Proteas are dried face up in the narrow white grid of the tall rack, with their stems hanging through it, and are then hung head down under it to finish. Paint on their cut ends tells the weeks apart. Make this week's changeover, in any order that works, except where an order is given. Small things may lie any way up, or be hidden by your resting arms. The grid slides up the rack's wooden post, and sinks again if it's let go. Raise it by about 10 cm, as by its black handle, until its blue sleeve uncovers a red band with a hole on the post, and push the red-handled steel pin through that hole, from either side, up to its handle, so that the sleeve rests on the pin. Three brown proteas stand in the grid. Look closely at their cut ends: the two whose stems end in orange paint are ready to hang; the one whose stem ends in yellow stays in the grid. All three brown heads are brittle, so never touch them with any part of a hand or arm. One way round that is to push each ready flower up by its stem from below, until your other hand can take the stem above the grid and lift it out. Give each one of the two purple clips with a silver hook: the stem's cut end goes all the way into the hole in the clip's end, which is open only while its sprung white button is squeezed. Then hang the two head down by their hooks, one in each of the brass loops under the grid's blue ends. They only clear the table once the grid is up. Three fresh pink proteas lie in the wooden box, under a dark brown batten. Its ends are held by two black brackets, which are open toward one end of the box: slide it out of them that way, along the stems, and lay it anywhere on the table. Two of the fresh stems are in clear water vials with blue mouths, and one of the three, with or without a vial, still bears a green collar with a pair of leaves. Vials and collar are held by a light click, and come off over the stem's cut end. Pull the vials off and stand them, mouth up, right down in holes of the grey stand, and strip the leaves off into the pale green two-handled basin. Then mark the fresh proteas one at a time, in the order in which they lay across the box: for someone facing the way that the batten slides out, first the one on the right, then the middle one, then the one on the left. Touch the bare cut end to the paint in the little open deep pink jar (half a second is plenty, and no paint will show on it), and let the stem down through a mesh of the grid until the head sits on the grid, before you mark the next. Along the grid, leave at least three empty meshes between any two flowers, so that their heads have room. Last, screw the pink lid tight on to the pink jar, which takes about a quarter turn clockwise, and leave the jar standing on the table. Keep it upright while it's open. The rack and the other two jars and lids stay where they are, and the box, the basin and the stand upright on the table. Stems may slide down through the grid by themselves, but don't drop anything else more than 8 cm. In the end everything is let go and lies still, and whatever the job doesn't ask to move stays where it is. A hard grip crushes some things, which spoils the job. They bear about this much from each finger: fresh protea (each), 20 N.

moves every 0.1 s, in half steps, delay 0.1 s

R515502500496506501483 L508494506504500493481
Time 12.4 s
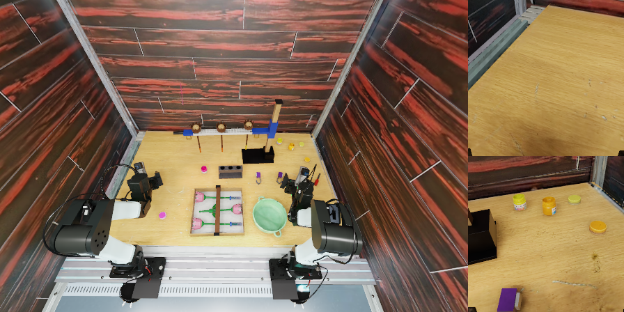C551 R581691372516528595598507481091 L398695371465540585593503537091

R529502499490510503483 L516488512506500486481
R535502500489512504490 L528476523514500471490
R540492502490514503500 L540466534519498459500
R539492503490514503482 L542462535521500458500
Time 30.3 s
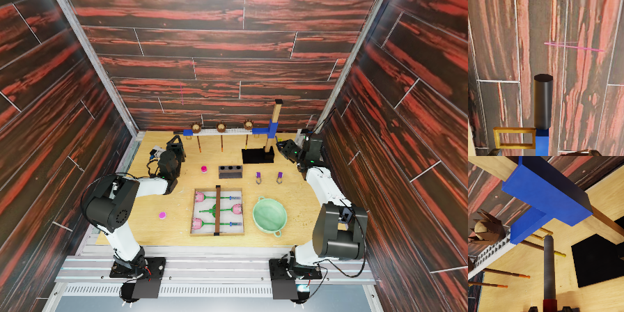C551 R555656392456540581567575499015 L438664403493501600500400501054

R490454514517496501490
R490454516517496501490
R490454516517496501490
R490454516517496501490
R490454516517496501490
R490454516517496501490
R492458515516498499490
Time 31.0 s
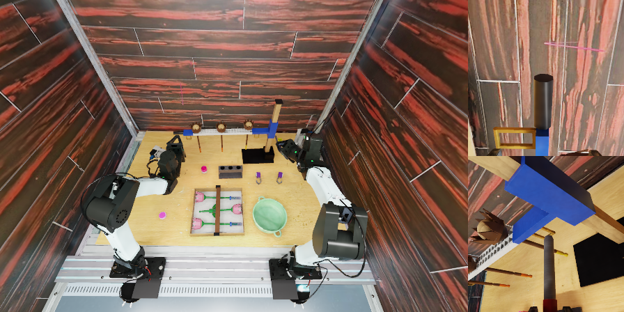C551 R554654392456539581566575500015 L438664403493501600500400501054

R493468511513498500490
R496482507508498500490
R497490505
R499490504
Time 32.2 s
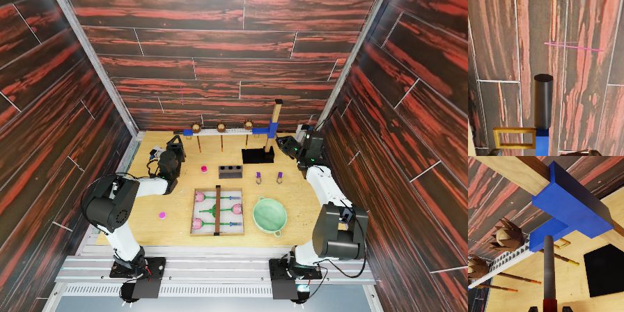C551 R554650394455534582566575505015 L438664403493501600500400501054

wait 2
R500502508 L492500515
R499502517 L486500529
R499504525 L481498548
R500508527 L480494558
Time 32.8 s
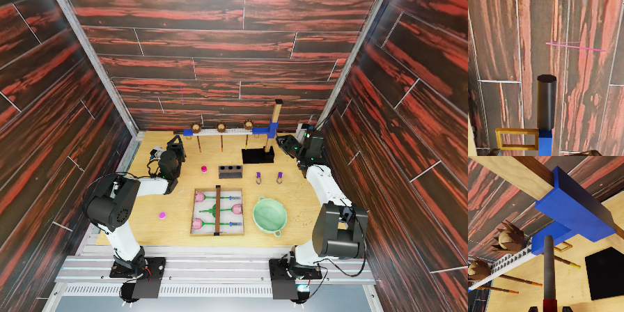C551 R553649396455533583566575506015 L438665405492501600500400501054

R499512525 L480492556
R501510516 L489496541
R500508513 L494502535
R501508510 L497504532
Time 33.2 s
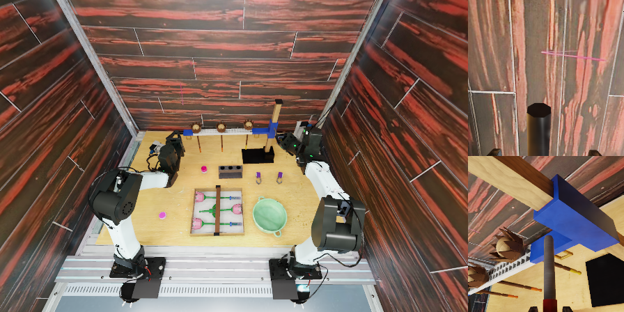C551 R553650398454534582566575506015 L436664411492500600500400500054

R502508512 L493504533
R502508512 L493502531
R501510510 L492502528
R500510506 L494500527
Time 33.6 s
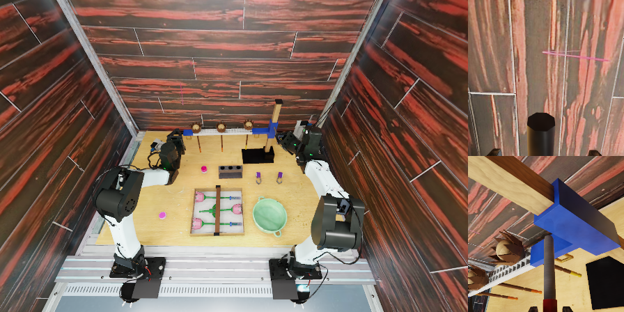C551 R553650400454533582566575506015 L436664414492500600500400500054

R501510504 L494502527
R501510504 L492502528
R501510504 L492502521
R501508504 L493502517
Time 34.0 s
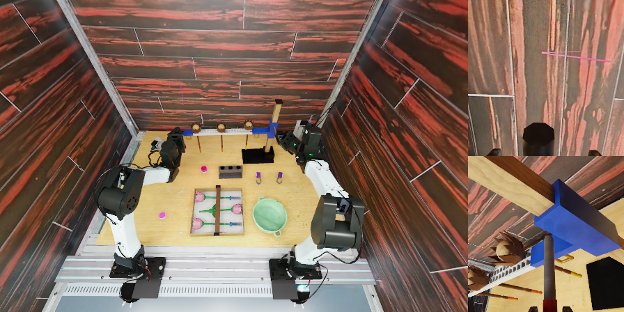C551 R553650400454533582566575506015 L436664417492500600500400500054

R501510504 L493502512
R501508504 L493502512
R501508504 L493500512
R503506503 L493502512
R503506503 L493500512
R503506503 L493500512
R503506503 L493500512
R503506503 L493500512
R502506501 L493500512
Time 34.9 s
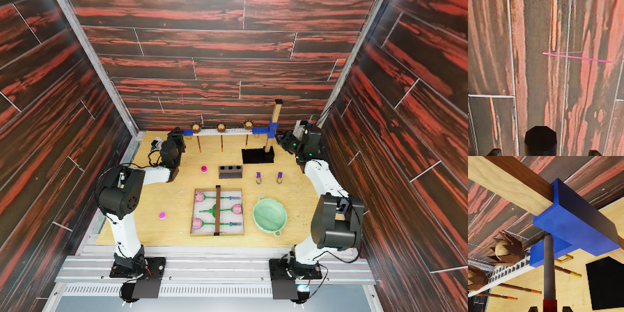C551 R553650400454534582566575506015 L436664417492500600500400500054

R502504501 L495500510
L497504505
L501504502
hold
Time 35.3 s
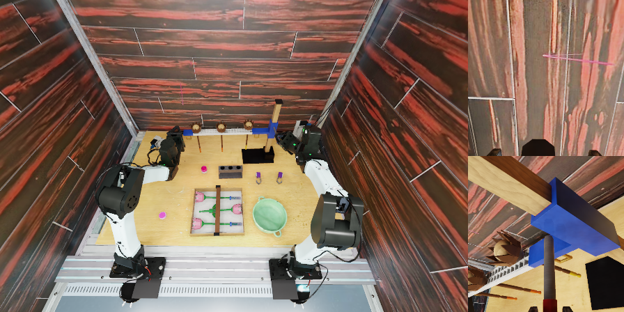C551 R553651400454534582566575506015 L435664418493501600500400501054

hold
hold
hold
L498498501502498499460
L498498501502498499460
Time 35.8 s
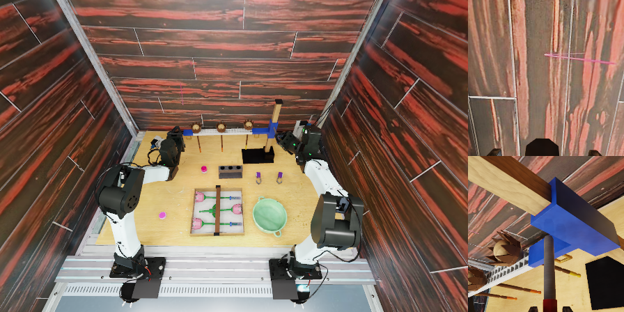C551 R553651400454534582566575506015 L435664418493501600500400501036

L498498501502498499464
L498494501502498499484
L500494500502498499485
L500494500502498499485
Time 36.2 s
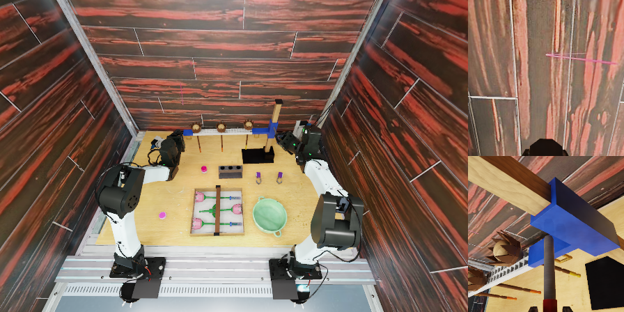C551 R553651400454534582566575506015 L435665418493501600500400501016

L500494500
L500496500
L500494500
L500496500
L500496500
L500494500
L500496500
L500496500
L500494500
L500494500
L500494500
L500496500
L500496500
L500496500
L500494500
L500494500
L500496500
L500496500
L500494500
L500496500
L500496500
L500494500
L500494500
L500496500
L500494500
L500484500505500496490
L500472500509500495490
L500456500514500491490
L501442498518500490490
L501426498520500490490
L499412498521500487490
L499398498521500487490
L501384496521500487490
L500370492524500489490
L498358488524500489490
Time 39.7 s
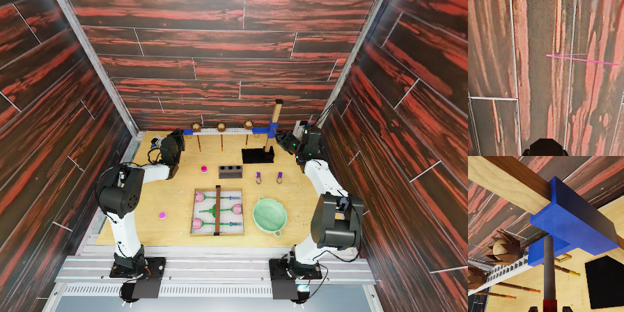C551 R553651400454534582566575506015 L435664420493504600500400504016

L499346484526500488490
L499356484528502487490
L499356484528502487490
L499354484528502487490
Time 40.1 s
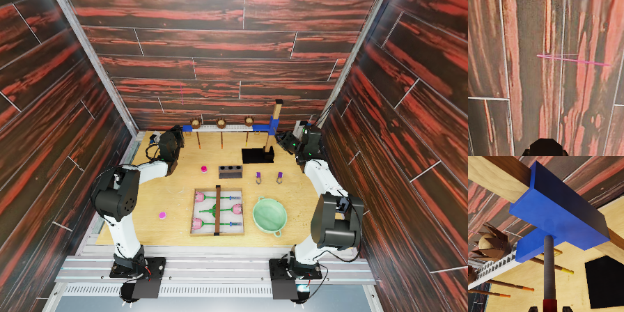C551 R553651400454534582566575506015 L435658420492505600500400505016

L499346482528500487490
L498354480529500487490
L498352480529500487490
L498350480530502489490
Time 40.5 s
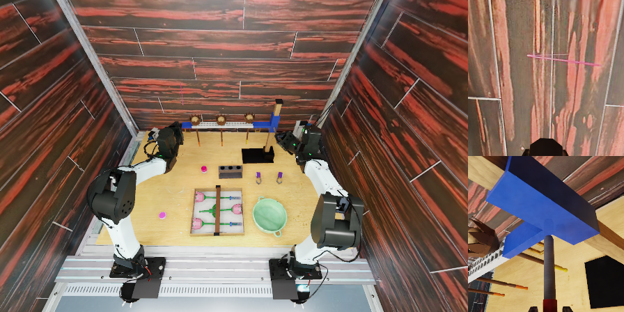C551 R553651400454534582566575506015 L435653420492506600500400506016

L498354480530502489490
L497350478532502488490
L497348476531502486490
L497354476531500486490
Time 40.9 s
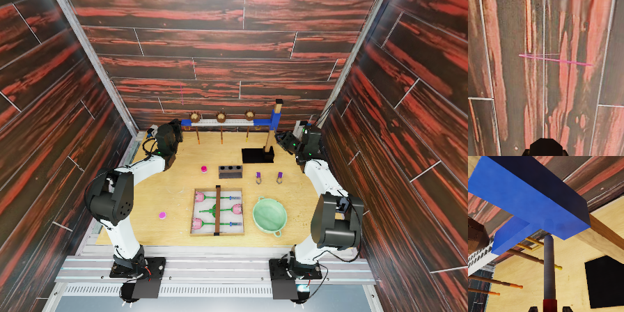C551 R553651400454534582566575506015 L435649420492506600500400506016

L497360476532500488490
L497368476532500488490
L497372476532502488490
L497374476532502488490
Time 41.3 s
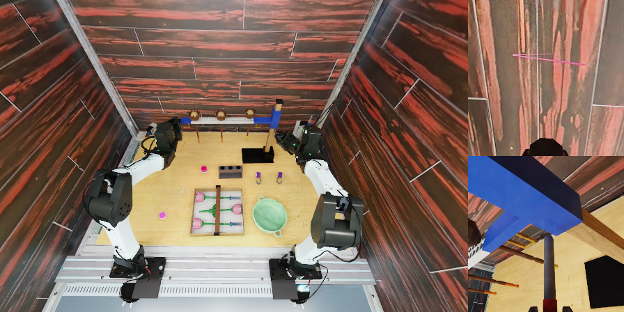C551 R553651400454534582566575506015 L435647420492506600500400506016

L497374476531502486490
L497374476531502486490
L497374476531500486490
L497376476532500488490
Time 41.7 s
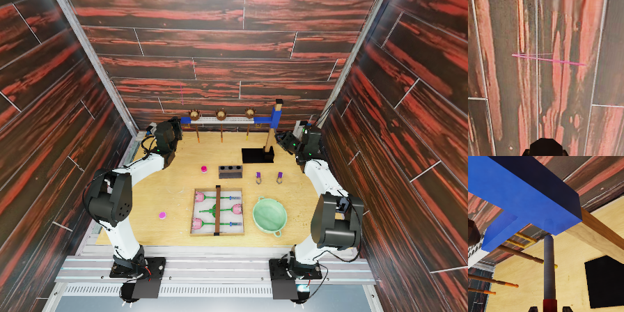C551 R553651400454534582566575506015 L435646420492506600500400506016

L497378476531500486490
L497378476532502488490
L497378476532502488490
L497376476532502488490
R499500504 L500368473531502486490
R501500510500502500490 L502358472531502486490
R499500511 L502358472531502486490
R499498511 L501354470531502486490
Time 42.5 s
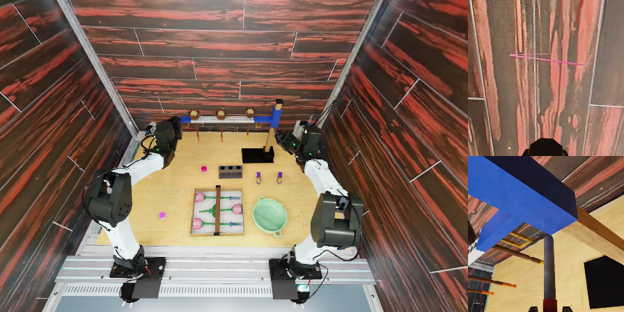C551 R554651401455535582566575505015 L435644421492506600500400506016

R499496509 L499356469531502486490
R497494509 L498356467531502486490
R496494507 L498360467531502486490
R497494505 L499362469532502488490
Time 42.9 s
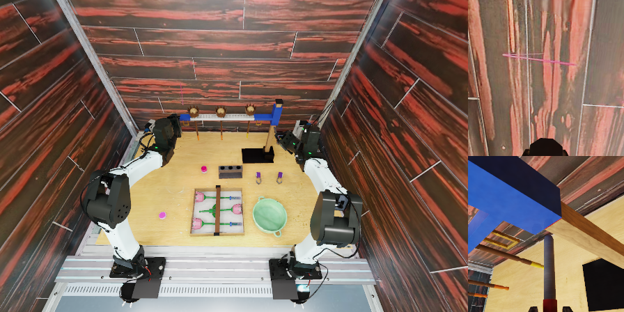C551 R554652402455535582566575504015 L435641420492506599500400506016

R497494503 L499362469532502488490
R496494501 L499360469532502488490
R496494501 L498360467532502488490
R496494501 L498364467532502488490
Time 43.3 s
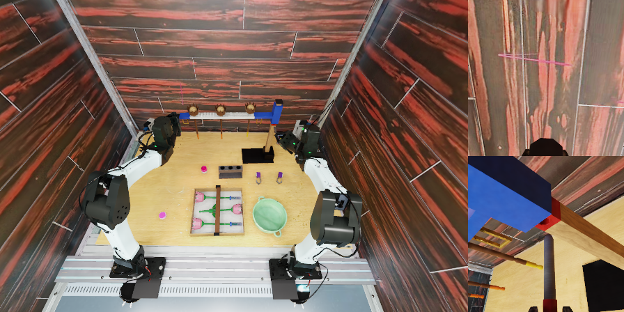C551 R554652402455535582566575504015 L435639420492506599500400506016

R496494501 L498368467532502488490
R496494501 L498370467532502488490
R496494501 L499372469532502488490
R496494501 L499374469532502488490
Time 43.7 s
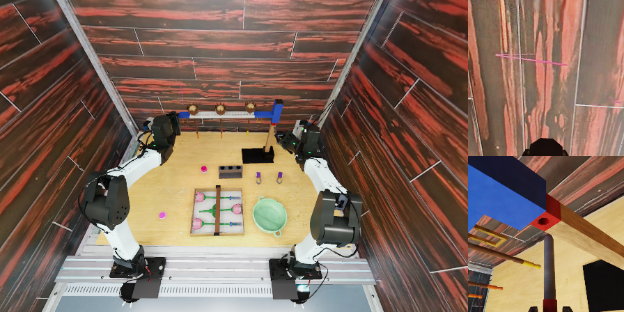C551 R554651402455535582566575505015 L435638420492506599500400506016

R498496501 L499374469532502488490
L499374469532502488490
L498374467532502488490
L499374469532502488490
L499374469532502488490
L499374469532502488490
L498374467532502488490
R499496504500502500490 L498374467532502488490
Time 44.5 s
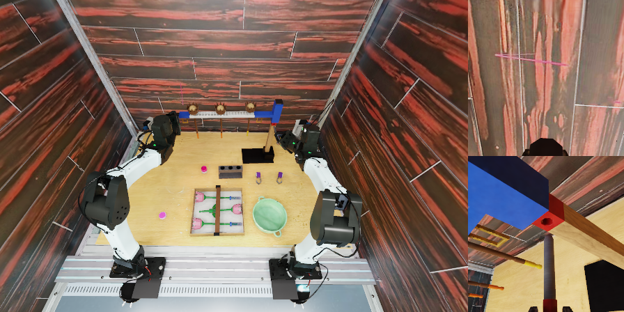C551 R553651402455534582566575505015 L435638420492506599500400506016

R500494508 L497380470532502488490
R501494510 L498380471532502488490
R503498510 L498380471532502488490
R502506506 L498380471532502488490
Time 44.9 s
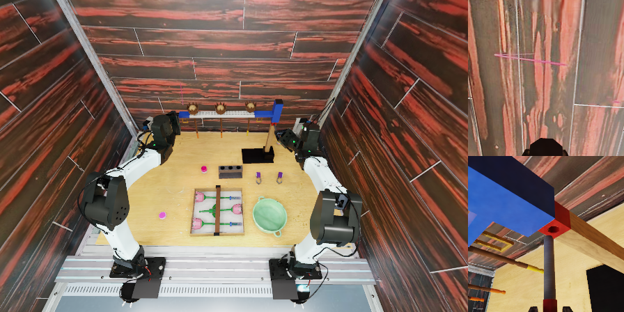C551 R553649404455533583566575506015 L435638420492506599500400506016

R501510504 L498380471532502488490
R502510501 L498380471532502488490
R502510499 L498382471532502488490
R502508499 L499388475530502489490
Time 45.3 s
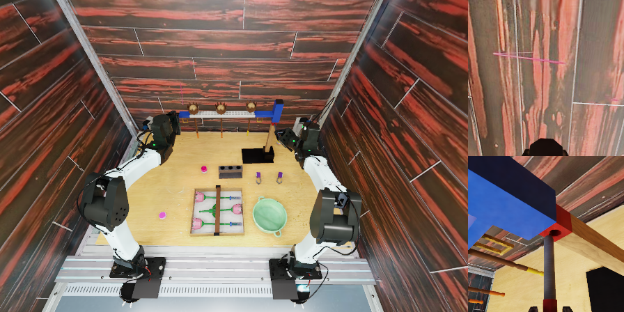C551 R553649404455533583566575506015 L436636418493506600501400506016

R502508499 L494400481529500487490
R502508499 L490408486529500485490
R502508499 L488410487528500483490
R502508499 L488410487528500483490
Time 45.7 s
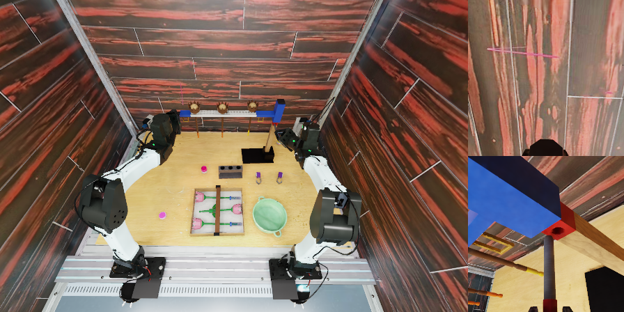C551 R553649404455533583566575505015 L437634418493505600502400506016

R502508499 L488412487528500483490
R500506500 L488412487528498483490
L488412487528498483490
L488412487528498483490
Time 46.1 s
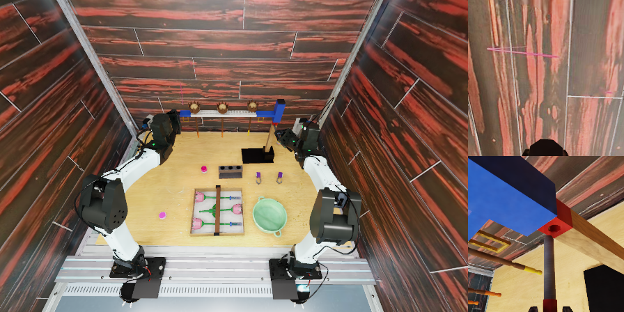C551 R554650404455534583566575504015 L437634418494505600502400506016

L488412487528498483490
L488412487528498483490
L488414487528498483490
L488416487528500483490
L489422491528500483490
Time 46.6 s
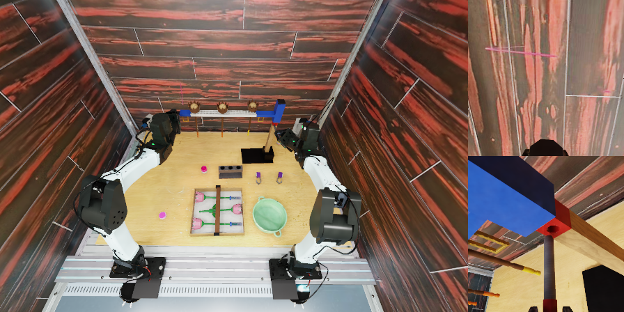C551 R554650404456534583566575504015 L437633417494505600503400505016

L489426493528500483490
L488428493528498481490
L488430493528498481490
L488428493528498481490
L488438495526498482490
L488446495528498481490
L488456495528498481490
L488464495526498482490
L488464495526498482490
L488470495526498482490
L490478495526498482490
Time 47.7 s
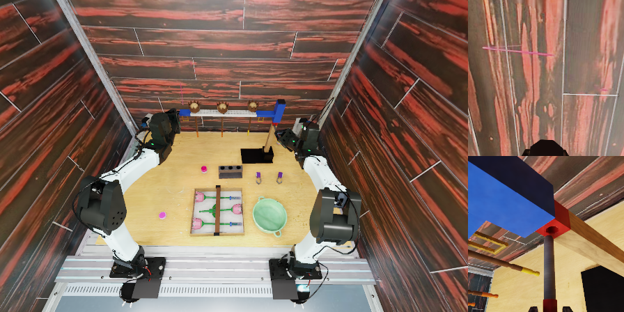C551 R554650404456534583566575504015 L437632417494505600503400505016

L490482495526498482490
L490482495526498482490
L491486497524498482490
L491490499522498483490
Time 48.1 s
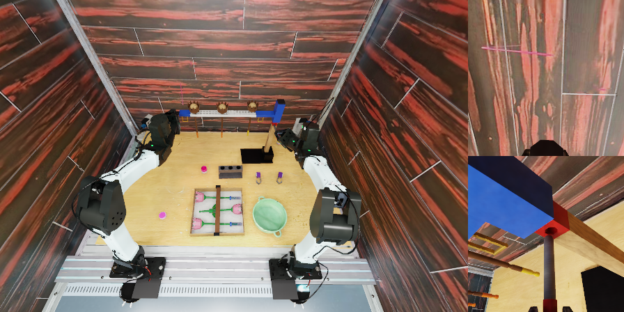C551 R554650404456534583566575504015 L437633416495503600503400503016

L493492498522498483490
L493490498522496483490
L493490498520496483490
L493488498520496483490
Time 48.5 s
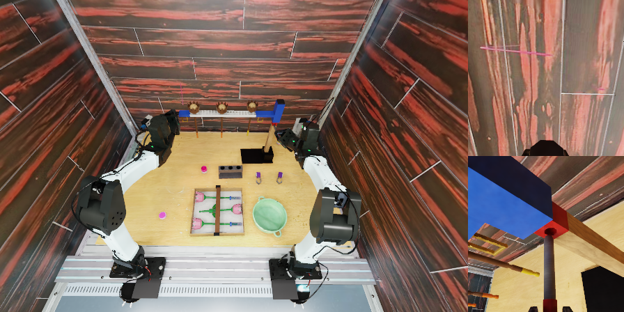C551 R554650404456534583566575504015 L437633416495502600502400502016

L494490500518496484490
L493488498520496483490
L493488498520496483490
L494488500518496484490
L494488500518496484490
L494490500518496484490
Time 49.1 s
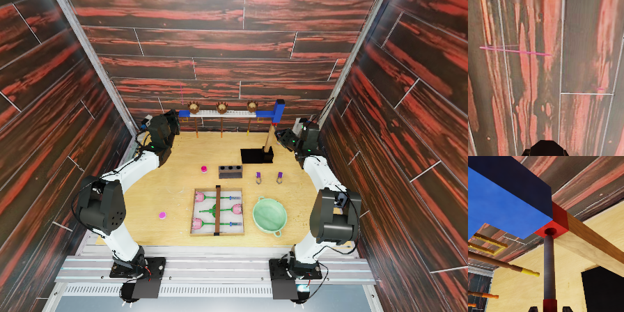C551 R554650404456534583566575504015 L437633416496501600502400501016

L494488500518496484490
L492496500518496484490
L492502502516496485490
L491508505515496487490
L492516507515496487490
L490522509513496488490
L490528509511494488490
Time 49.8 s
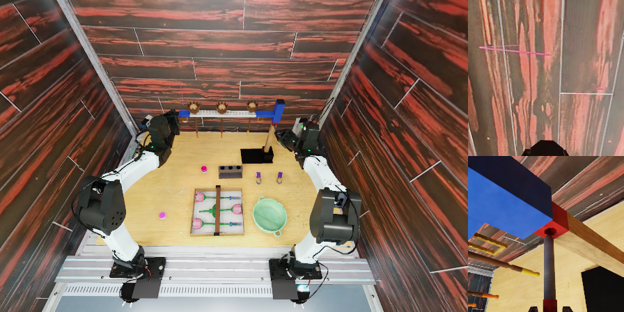C551 R554650404456534583566575504015 L437633416496501600502400501016

L491526511511494488490
L491532511509494489490
L491538513509494489490
L490540514509494489490
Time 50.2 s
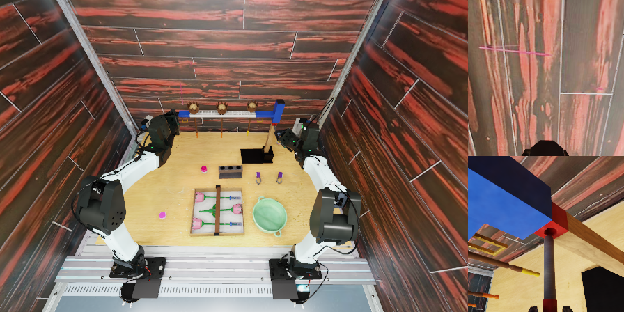C551 R554650404456534583566575504015 L437633416496500600502400500016

L490544516507494489490
L491550517506494492490
L491548517506494492490
L491548517506494492490
